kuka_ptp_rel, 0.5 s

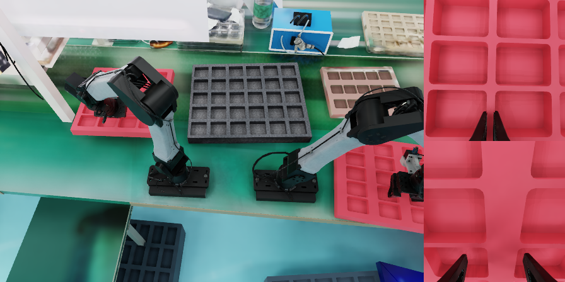R joints -96 113 75 -53 0 -87, -34 -517 26, 0 3 -100, -15 -99 -3, 66. L joints 60 86 52 -40 26 57, 211 394 92, 49 0 -87, 0 -100 0, 9. Camera -411 0 899, 53 7 -84, 7 -100 -4

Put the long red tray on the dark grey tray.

R: PTP_REL {A1 0.25, A2 0.02, A3 -0.21, A4 0.18, A5 0.41, A6 0.26}
R: GRIP(66.5)
L: GRIP(0.0)
